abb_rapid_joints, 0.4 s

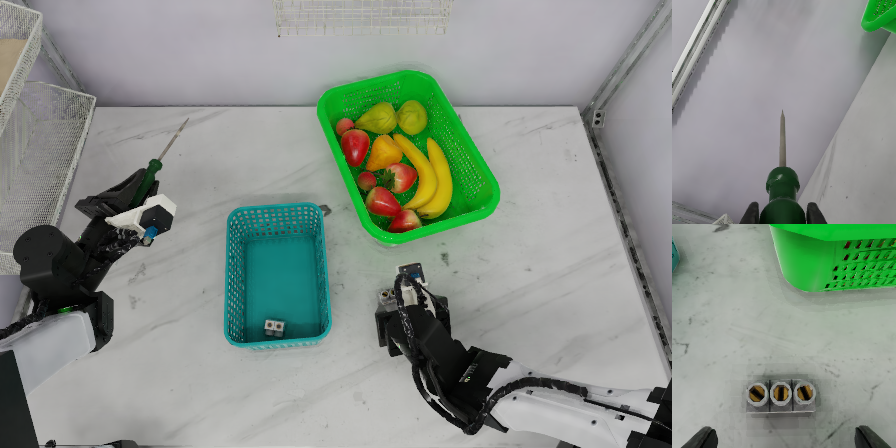R joints 50 85 26 13 28 25, 273 -99 51, 75 17 -63, 23 -97 2, 72. L joints 14 88 30 57 34 60, 414 309 211, 94 -35 -2, -20 -47 -86, 22. Camera 23 18 799, 48 0 -88, 0 -100 1
T_ROB_R: MoveAbsJ [50.1,85.1,26.1,13.4,27.9,24.7], vmax, fine, tool0;
T_ROB_R: g_MoveTo 72.1;
T_ROB_L: MoveAbsJ [14.4,88.1,29.8,56.8,34.3,59.7], vmax, fine, tool0;
T_ROB_L: g_MoveTo 22.1;

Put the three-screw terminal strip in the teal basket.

T_ROB_R: MoveAbsJ [47.7,94.0,27.0,22.8,25.7,22.6], vmax, fine, tool0;
T_ROB_R: g_MoveTo 72.3;
T_ROB_L: g_MoveTo 0.0;
